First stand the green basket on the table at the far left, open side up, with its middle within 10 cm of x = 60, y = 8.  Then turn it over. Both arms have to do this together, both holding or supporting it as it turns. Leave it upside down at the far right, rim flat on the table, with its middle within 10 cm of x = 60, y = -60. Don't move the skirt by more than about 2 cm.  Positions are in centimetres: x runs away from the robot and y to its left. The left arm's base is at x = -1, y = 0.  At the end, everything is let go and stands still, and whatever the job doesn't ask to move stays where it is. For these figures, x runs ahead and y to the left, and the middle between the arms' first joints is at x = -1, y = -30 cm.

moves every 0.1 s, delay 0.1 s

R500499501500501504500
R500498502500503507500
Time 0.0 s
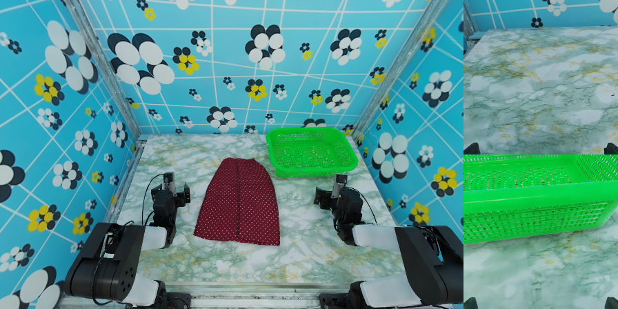C550 R596684355514546588599497486092 L437679359489535593599508509092

R499494504500506516495
R499488507500509524495
R499481511501513533491
R500477513501516540494
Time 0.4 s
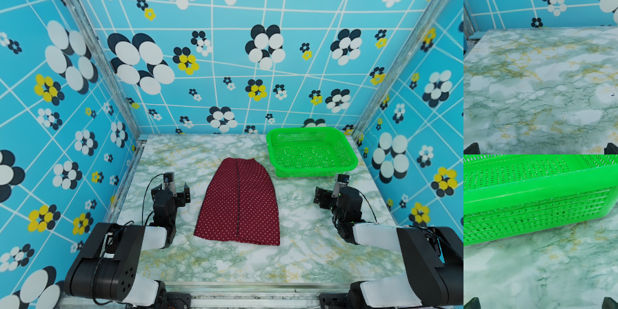C550 R596683356512549586597514479085 L437679359489535593599508509092

R499479512499520546491
R498482510496522550494
R497483509495524552490
R497483508494525553493
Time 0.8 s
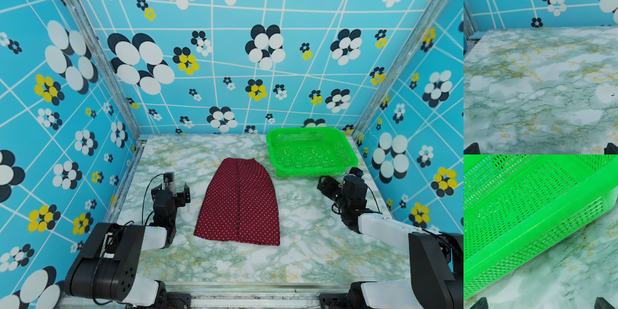C550 R596676361506554584576552462074 L437679359489535593599508509092

R498484506493525551491
R498485506492525548494
R498486505492524543493
R497488504493522538500
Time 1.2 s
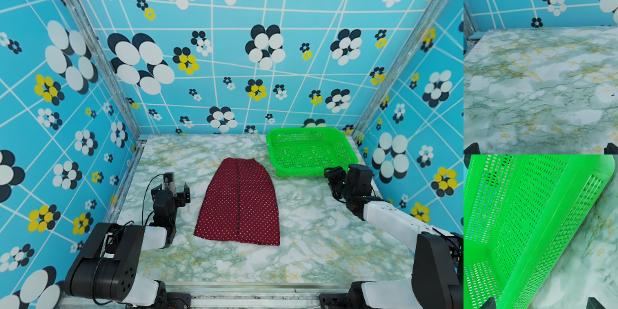C550 R596671364500559581535576445064 L437679359489535593599508509092

R498494501493518529500
R500499500493514522500
R501501500495509514500
R502500501497506508500
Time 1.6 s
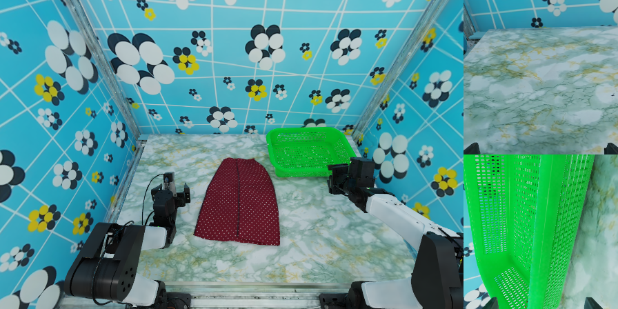C550 R596670365497563577506577437062 L437679359489535593599508509092

R502499501498503505500
R502497502499502503500
R502496503
R502495504
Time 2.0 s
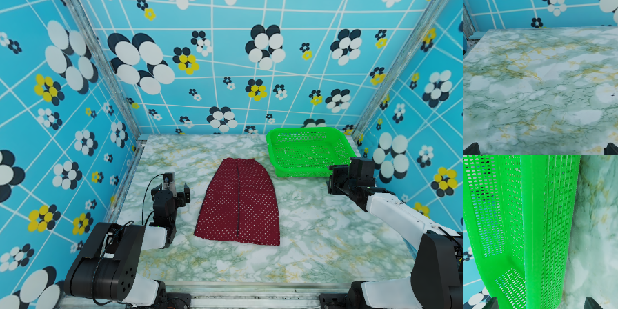C550 R596670364496565576504576436062 L437679359489535593599508509092

R502495504
R502495504
R502495503
R502495503
R502495504
R502495504
R502495504
R502497506
R501499509
R499504514
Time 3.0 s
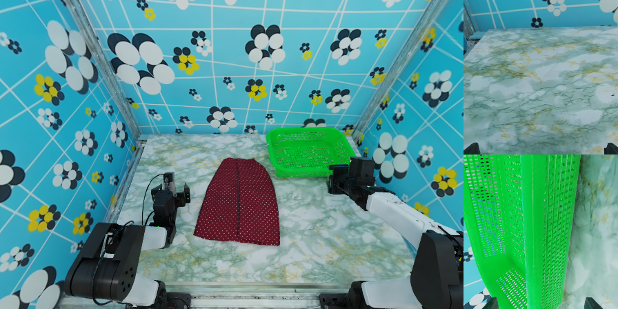C550 R596670365496565576503576435062 L437679359489535593599508509092

R498507519
R497508524503502499500
R496507528504502499500
R495505529505502499493
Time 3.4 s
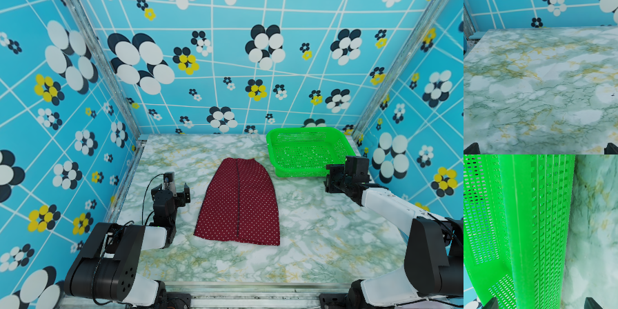C550 R595677369495567574502574433062 L437679359489535593599508509092

R496503529505502499493
R499499524505503499491
R500497520505503498494
R501494514505503498460
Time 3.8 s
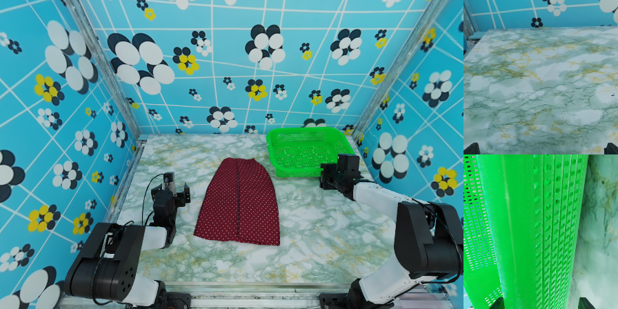C550 R594680375495567574501574433050 L437679359489535593599508509092

R501493511504502498460
R501493508504502499467
R501498504502502499483
R501497504502502499484
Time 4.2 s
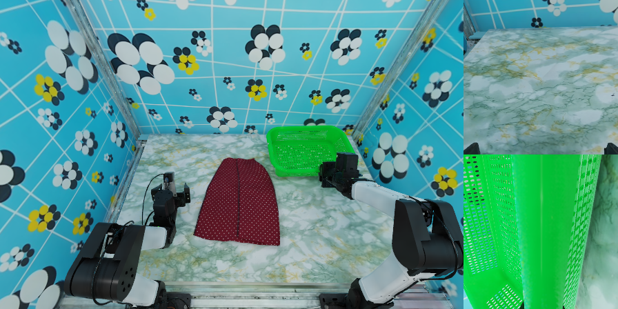C550 R593679377496565576501576435017 L437679359489535593599508509092

R501497504502502499484
R501497504
R501497504
R501497504
R502497504
R502497504
R502497503
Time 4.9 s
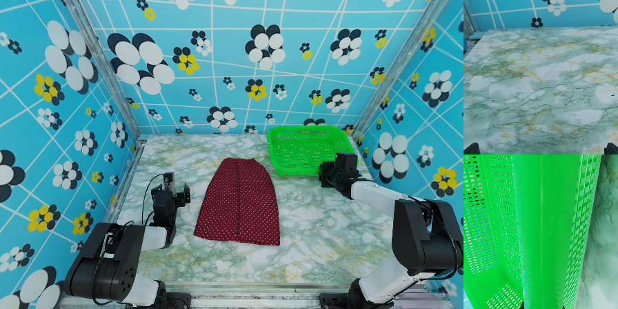C550 R593679377497565576501576435017 L437679359489535593599508509092

R502498503
R502497503
R502497503
R502497503
R502498503
R502497503
R502497503
R501498502
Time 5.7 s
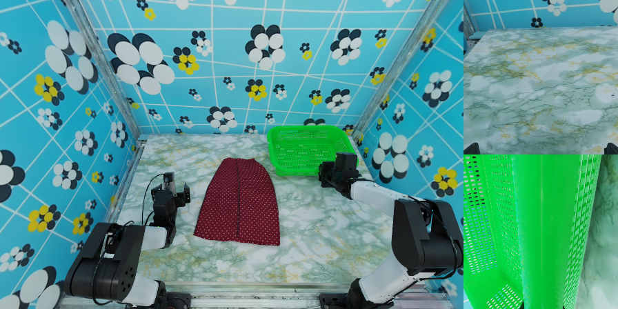C550 R593679377497565576500576435017 L437679359489535593599508509092

R501497502
R502492502
R501486502
R501473502503500499490 L500498498500499497500
R501460503504500499490 L500497496499497494500
R501443501507499499490 L500493490499494486500
R501427501510499499490 L499487486499491479500
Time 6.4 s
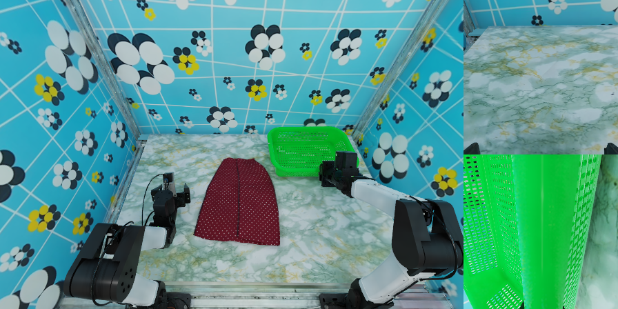C550 R594678376498568573500573432017 L437679359489537592599503511092

R495416499513498499490 L498484479498486471491
R490414497513498499490 L498486475496482465491
R478425492511496499490 L499489470493478459490
R467437487509494500490 L498491468492475455495
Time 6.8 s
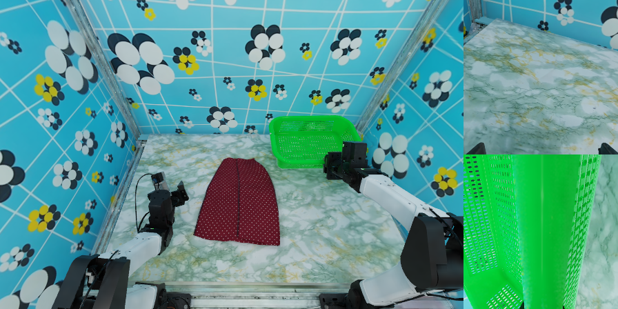C550 R590657375497562578503578438017 L437670351488539591591468526080

R454454484507493501490 L497488466492472452492
R447465483506493501490 L496489464492470450494
R438470485507493501490 L496490462491468451492
R434471488508493502490 L496491462491467452495
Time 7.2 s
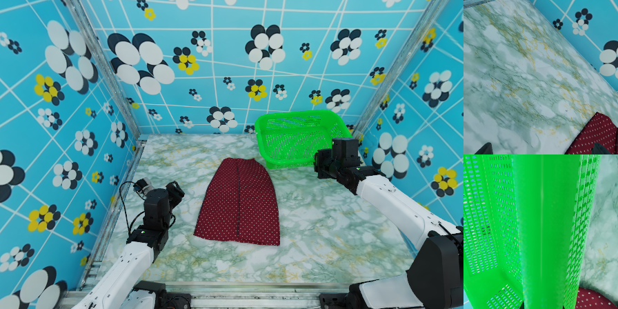C550 R573654370491563577509577437017 L437664343486547587562435544071

R428471492508493503490 L496492462491467455493
R425470497508493503490 L495492463492467458495
R419471504508493504490 L494493466493469464494
R416475508508493503490 L494494469494472469500
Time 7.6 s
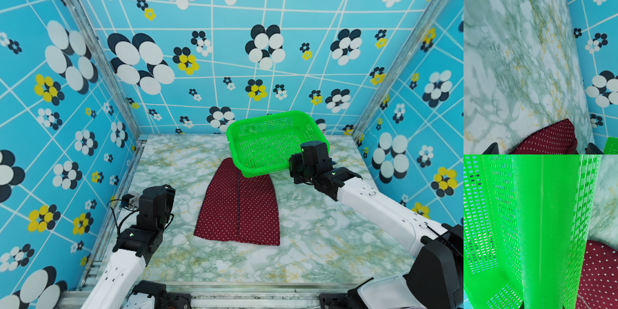C550 R546652366480562576518578440017 L438659334485558580515421559063

R414479507507493503490 L495496475495477477500
R413479507506493503490 L495497480496482483500
R413477507506493504490 L495497486497488491500
R414476507506493504490 L495496491498492495500
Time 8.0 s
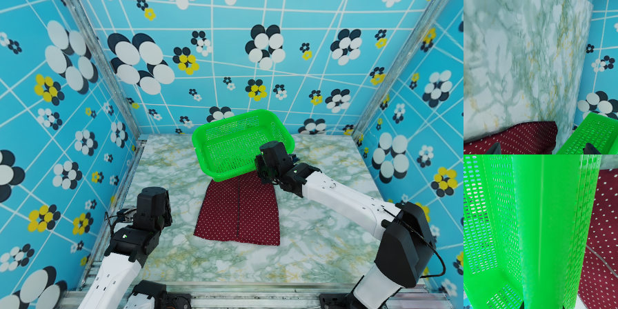C550 R515653367471562573526578444017 L438659329484564575488423563061

R417480507505493504490 L496495494499495499500
R419485506504493504490 L496494496500497500500
R425494507504493503490 L496493497
R429502507503493502490 L496493497
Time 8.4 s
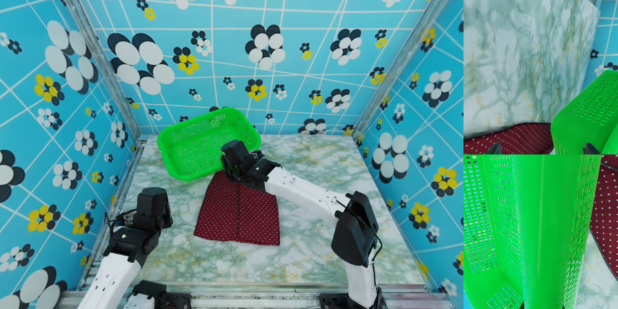C550 R482654369461560570531580448017 L438660328483566574485424564061

R437510509503494502490 L497493497
R443514511503494502490 L497493498
R453517511503495502490 L497493498
R459517511503495502490 L496493498
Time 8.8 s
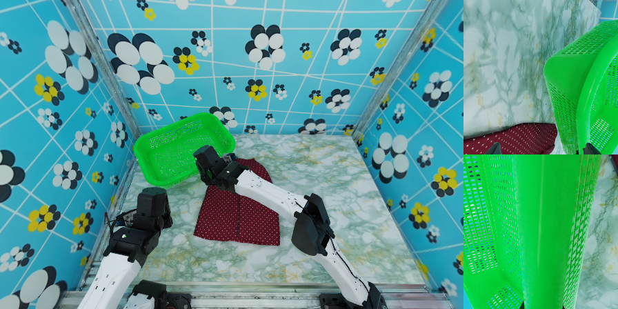C550 R464664372457560567533580450017 L438660328483566573484425564061

R471516510503495502490 L497493498
R480516508503495502490 L497493498
R491516505502496500490 L496492498
R494511506503497502490 L496493498
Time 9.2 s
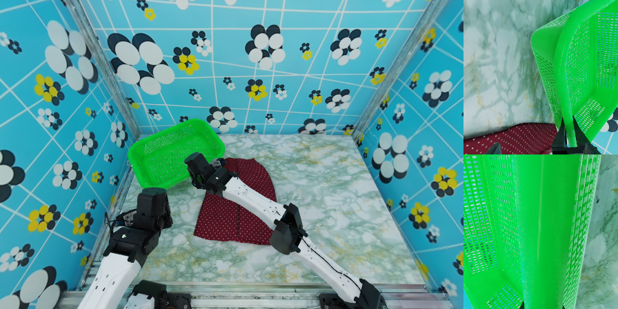C550 R457677374456561566535579450017 L438660328483566573484425564061

R495502506505498504490 L497493498
R496500506506498504490 L497492498
R499498504505498502490 L497493498
R500498504504498500490 L497493498
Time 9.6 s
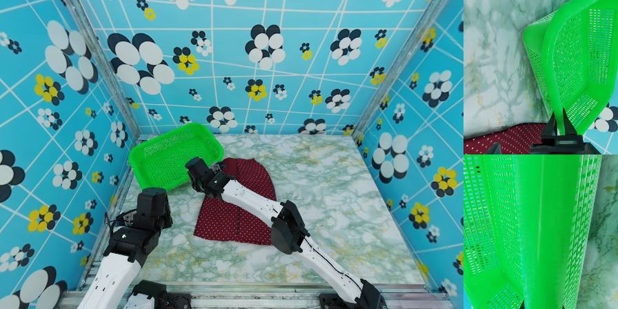C550 R456680375453557567532582453017 L438660328483566573484425564061

R501499503502498499514 L496493498
R502499502 L497493498
R502500501501498499513 L497493498
R504504500500498497500 L497493498
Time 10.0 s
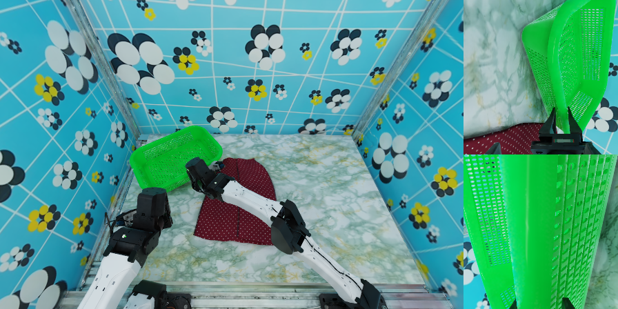C550 R455679376452555568531584455029 L438660328483566573484425564061

R504503500500498497516 L496493498
R505501499500498497516 L496493498
R504501499500498497540 L497493498
R504499499500498497533 L497494498
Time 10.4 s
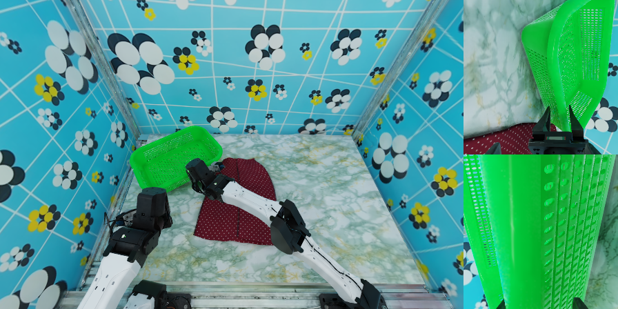C550 R455682376452556568532583454059 L438659328483566573484425564061

R503492500501498498518 L497494498
R503491500 L497494498
R504491500 L497494498
R503491500 L498495499
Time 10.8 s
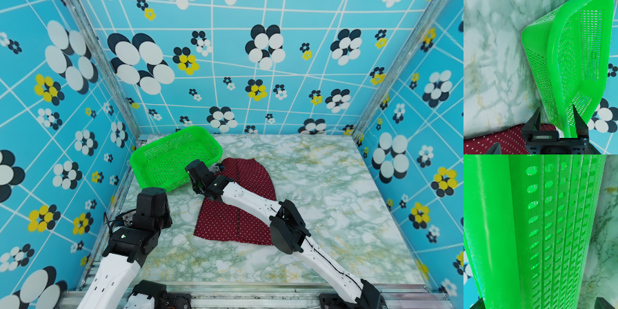C550 R455682376452556568532583454077 L437658328482565574484424563061

R504491501 L499497499
R504491501 L499500500
R503491500
R503491500
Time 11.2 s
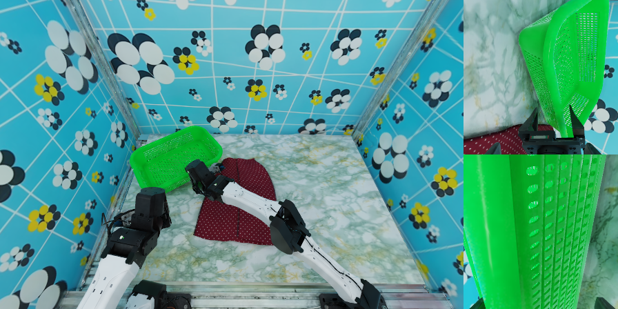C550 R455682376452556568532583454077 L437658327481565574484424563061

R503491500
R503491500
R504491501
R503491500
R502492499
R502492498
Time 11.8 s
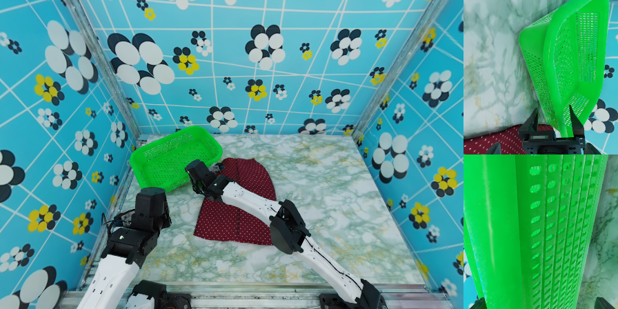C550 R455682376452556568533583455077 L437658327481565574484424563061

R502492499
R502492499
R502491499
R502491499
R501487499
R501483498501499501500
R502473497502499502500
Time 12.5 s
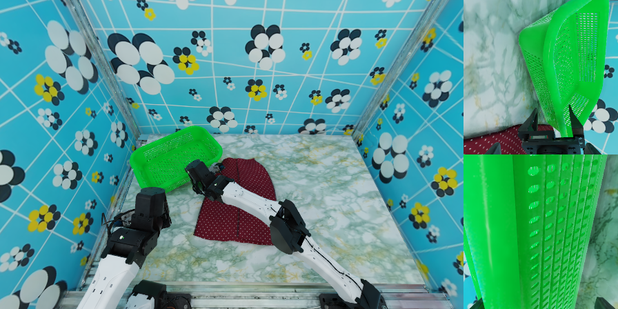C550 R455683375452556568534583455077 L437658327481565574484424563061

R503464497504499503500
R506454494506499505500
R507449492507500506500
R514449488508499506500
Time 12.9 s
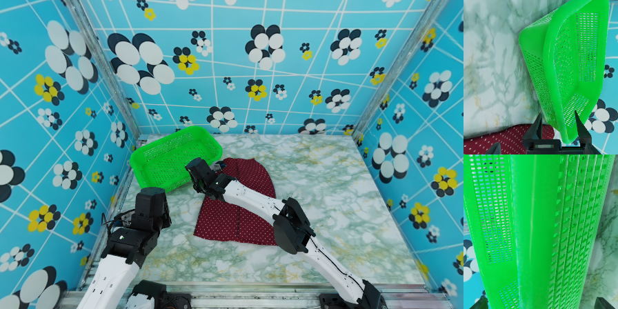C550 R458676374452554569533584457077 L437658327481565574484424563061

R518449485509498507500
R530456481509496507500
R537457481510494509500
R546461484510490510500
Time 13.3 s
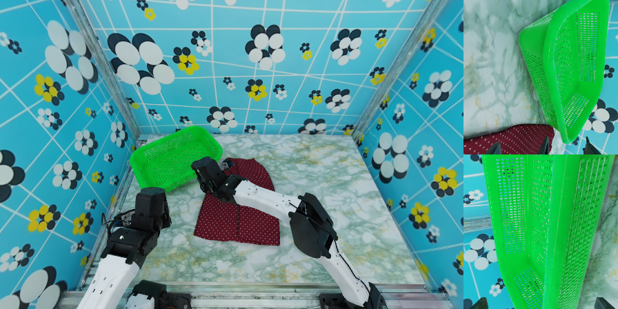C550 R468666366449550570532587462077 L437658327481565574484424563061

R551463488511488511500
R559464494511486512495 L502501503
R562464494512483513495 L503502505
R563463490512480513494 L505504512501499500500
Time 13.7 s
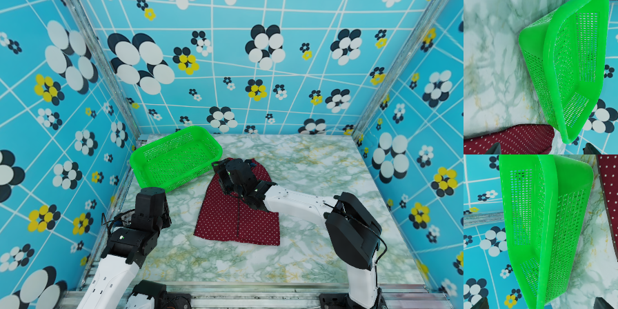C550 R490661364440542568528591469073 L437658328481565574484424563061

R564463486513478514500 L508505518502498500500
R566463482513476514500 L510507525503497500500
R567465479513475514500 L511507529505496500500
R567466477512474513495 L511507534506495499500
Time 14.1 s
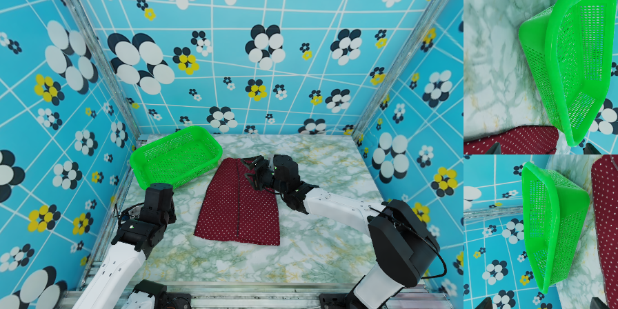C550 R517653363428529563520596479070 L440663334481567572486426565061

R565468474512473513495 L512505536507494499500
R561472472511472512495 L513505538507494499500
R558476469510472512500 L514503539508494499500
R551479468508472511500 L513502538509494499500
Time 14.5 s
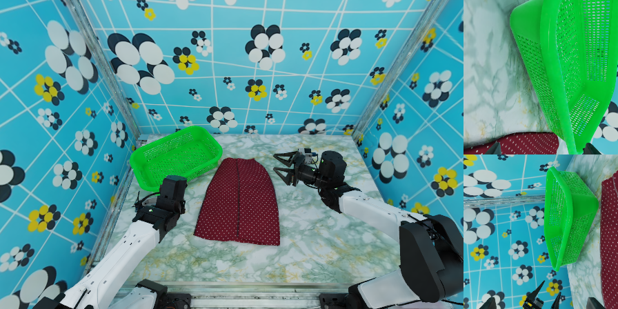C550 R543645362417514554509599490064 L445668344478566572486425564061

R547480467507473510500 L512502536508494499500
R539482469507475508500 L510501532508494499500
R533486472505477507500 L509500529507495499500
R522490478503481506500 L506499521506495499500
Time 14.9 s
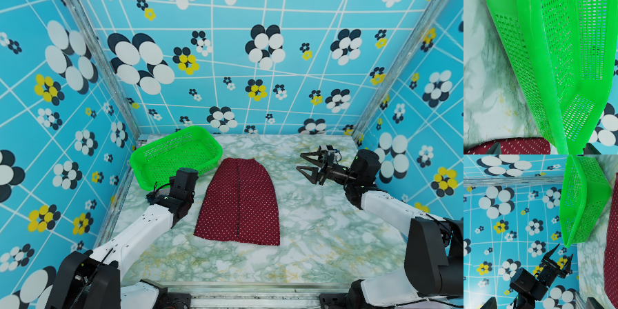C550 R560640357409502541501600498064 L449670354476562574484422560061

R515493484502484505500 L504499515505496499500
R506494487501488503500 L502498508504497499500
R501496490500491502500 L500498504502497499500
R499497493500494501500 L500499502
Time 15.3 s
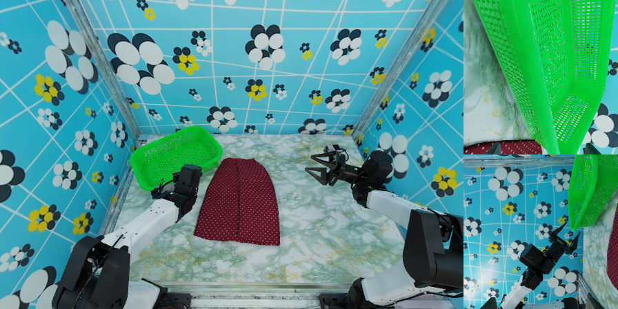C550 R564638354405498532498600500064 L450670358475560576483420558061

R500499495499495501500
R500501497499496500500 L499502500
R500502497498497500500 L500503499
R501503498498497500500 L500503499
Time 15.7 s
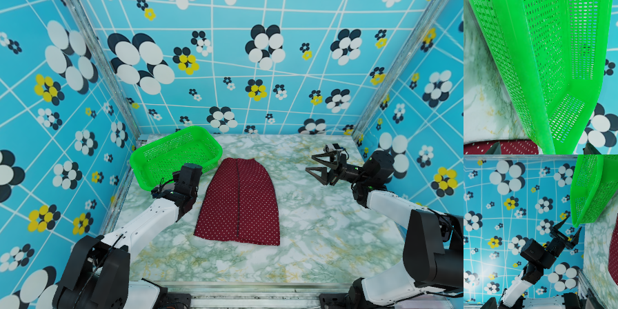C550 R564637353405497530497600501064 L450669358474560576482420557061

R501502498498498500500 L500503499
R500501498 L499503499
R501501498 L499503499
L499502499
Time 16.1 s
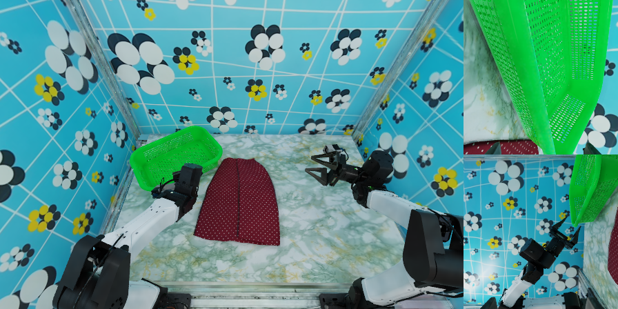C550 R564638353405498530497600500064 L450670358474560576482420557061

R501499498
R501499498
R501499498
R501499498
R501499498
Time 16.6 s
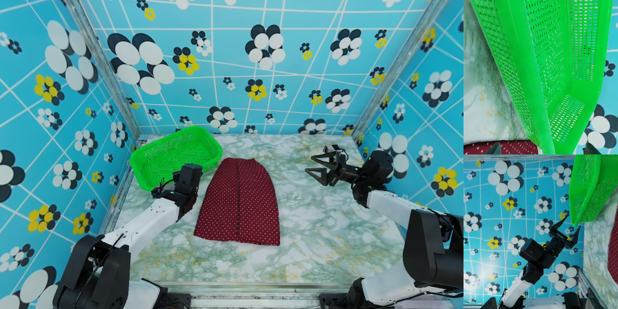C550 R564638353405498530497600499064 L450670358474560576481420557061

R501499498
hold
hold
hold
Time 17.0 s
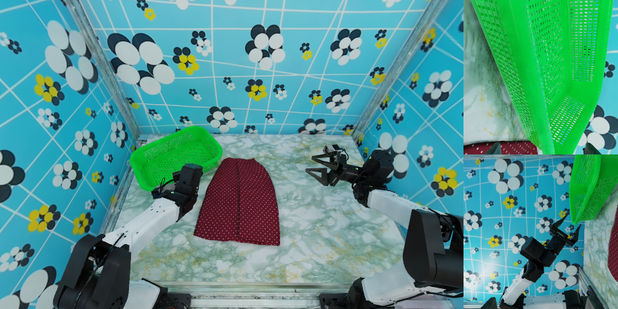C550 R564638353404498528497600499064 L450670358473560576481420556061

hold
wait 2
L499503502
L497505505
L493509511500498500500
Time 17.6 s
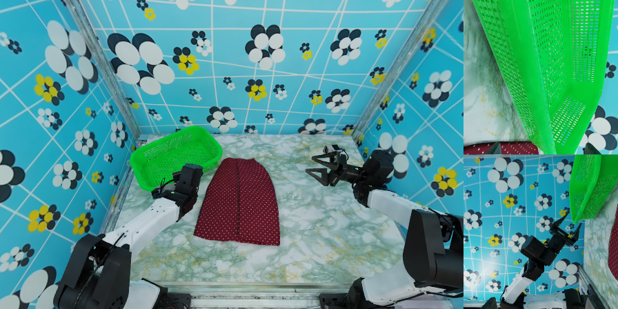C550 R564638353404498528497600499064 L450671358473560575481420557061

L490511516501497500500
L487513522502496499500
L485511525503495499500
L486509526504495499494
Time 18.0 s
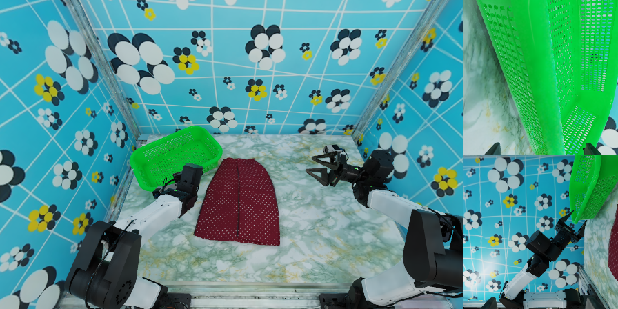C550 R564638353404498528497600499064 L447678362469562572480422559061

L487507526505496499494
L490504521505497499491
L491501517504498499494
L495497512504499499460
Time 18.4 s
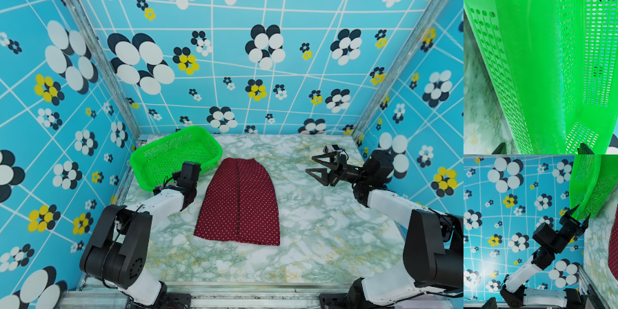C550 R564638353404498528497600499064 L444682367466562571477421557050

L497495509503500499460
L498495506503500499467
L499499503500501500483
L498501501499501501484
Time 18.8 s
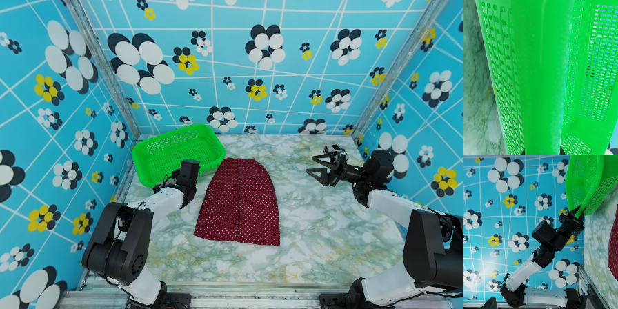C550 R564638353404498528497600499064 L443680370466560573475420554016

L498501501499501501484
L498501501499501501484
L498501501
L498500501
L498500501
L498500501
L498500501
L498500501
L498500501
L498500501
hold
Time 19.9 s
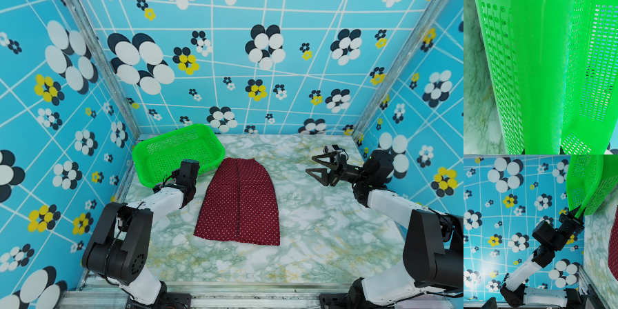C550 R564638353404498528497600499064 L443680370467560573474420554016

hold
hold
hold
L499495500500500502490
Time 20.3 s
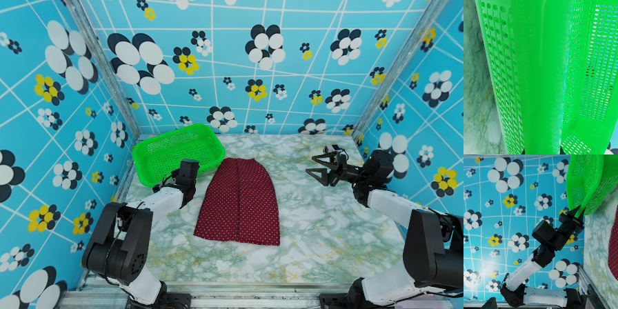C550 R564638353404498528497600499064 L443680370467560573475420554016

L499489500501500502490
L499475500502500502490
L499462499504500502490
L499445498506500502490
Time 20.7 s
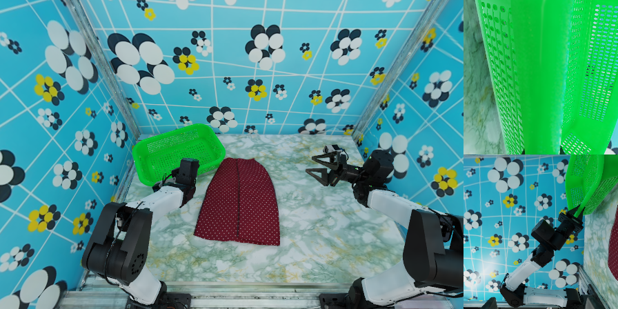C550 R564638353404498528497600499064 L443679370467561572477421557016

L499429499509499502490
L503415501513501501490
L505407501516502500490
L511410495517509499490
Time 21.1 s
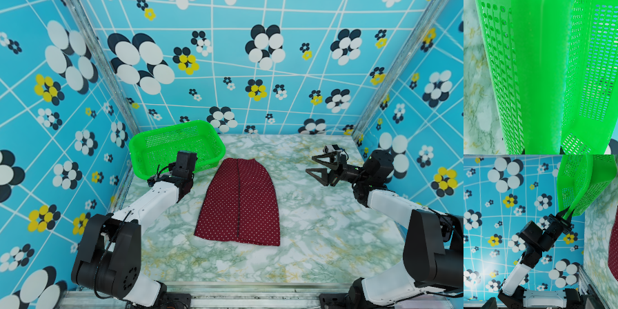C550 R564638353404498528497600499064 L443663369467560573483420558016

L518416490516515498490
L528428487515524497490
L537435487514531496490
L546447487513539494490
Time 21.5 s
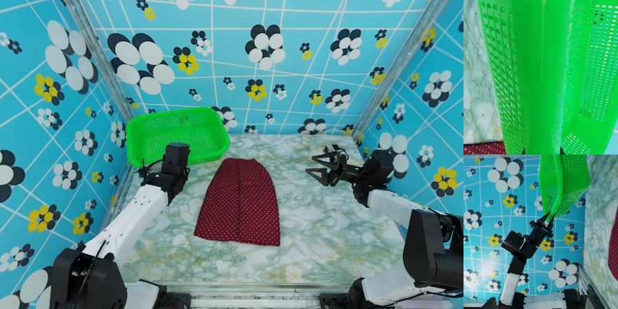C550 R564638353404498528497600499064 L447647364480555581495416555016

L551458487512544493490
L555469487511550492490
L556476487511553492490
L560476489511556491490
